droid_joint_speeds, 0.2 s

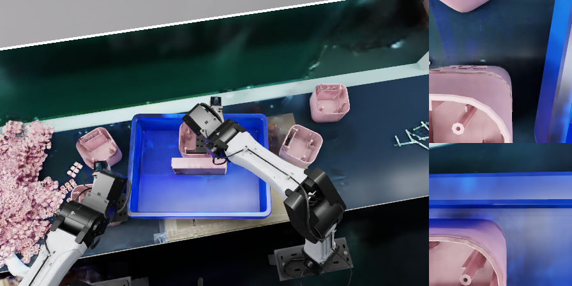R joints 35 111 86 -47 11 44, 372 -86 86, 35 2 -94, -17 -98 -8, 3. L joints -33 72 56 -60 -13 -28, 229 210 126, 32 7 -94, -4 -100 -9, 27. Camera 45 -34 1051, 31 -5 -95, -17 -99 0

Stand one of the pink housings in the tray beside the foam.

[0.00, 0.01, 0.02, -0.03, -0.02, 0.00, 1.00, 0.00, -0.01, -0.01, 0.02, 0.00, 0.00, 0.73]
